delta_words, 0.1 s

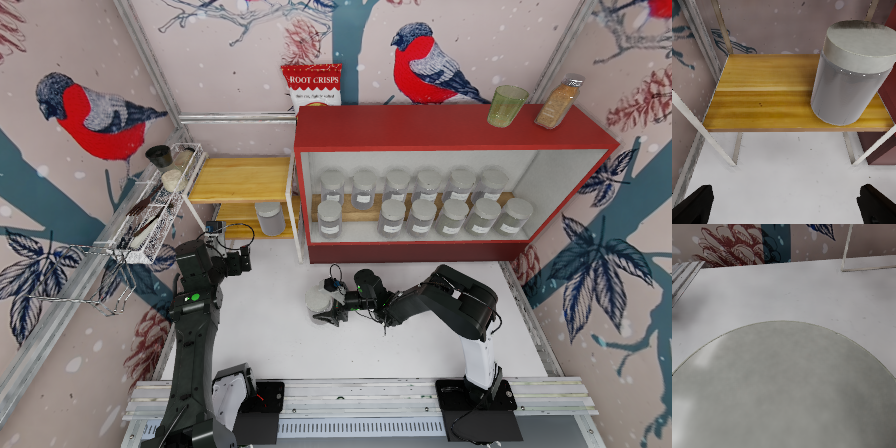R -54 808 362, -94 32 7, 9 4 99, 80. L -292 626 441, -1 44 90, 100 -1 1, 91. Camera 883, 0 76 65, 100 0 0

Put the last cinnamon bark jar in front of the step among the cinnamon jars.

R left 2 up 20 away 2 tipaway 2 tipleft 2 close 6 L right 0 open 1
